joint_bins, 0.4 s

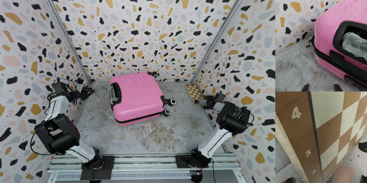R joints -36 122 74 5 -10 -113, 461 -597 41, 69 -27 -67, 69 -1 72, 78. L joints 32 99 81 -33 61 47, 427 395 243, 71 -60 -36, -64 -77 2, 28. Camera -58 62 802, 64 -2 -77, -1 -100 1

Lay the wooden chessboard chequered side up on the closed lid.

130 133 135 127 129 129 212 128 128 128 128 128 128 75
